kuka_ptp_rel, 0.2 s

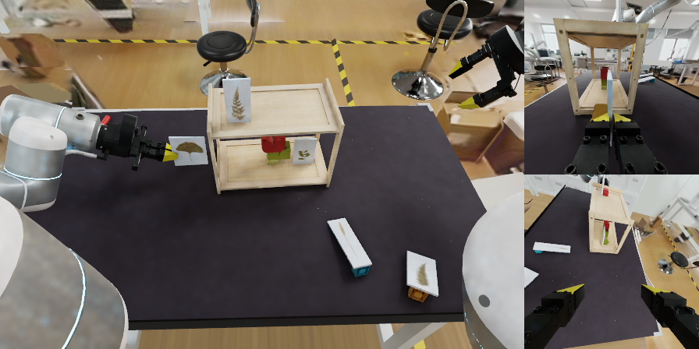R joints -117 83 -32 93 -17 33 -34, 767 -433 273, 19 56 -80, 98 -2 22, 86. L joints 82 72 42 88 14 32 32, 747 247 94, 5 -91 -41, -100 -6 2, 5. Camera 136 27 740, 64 -1 -77, -2 -100 0

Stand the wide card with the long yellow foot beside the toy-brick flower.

R: GRIP(86.8)
L: PTP_REL {A1 -0.22, A2 -0.27, A3 -0.02, A4 0.64, A5 0.22, A6 1.03, A7 -0.46}
L: GRIP(0.0)
